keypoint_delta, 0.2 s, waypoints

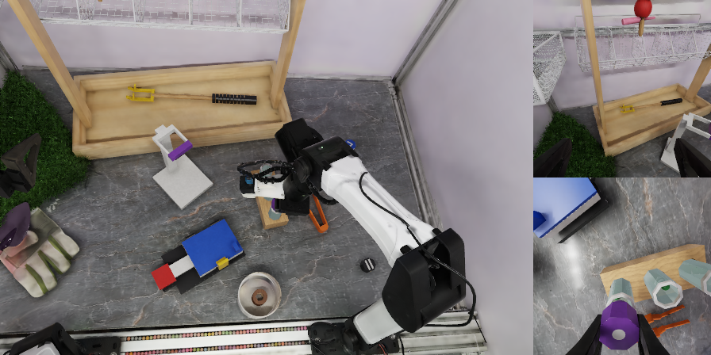R 117 750 296, -22 98 2, 3 -1 100, 30. L -359 519 299, 19 17 97, 98 1 -19, 90. Camera 865, 10 90 43, 99 -11 0

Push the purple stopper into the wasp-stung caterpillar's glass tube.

R499510502501500511501500489 L500500500504500499496500501
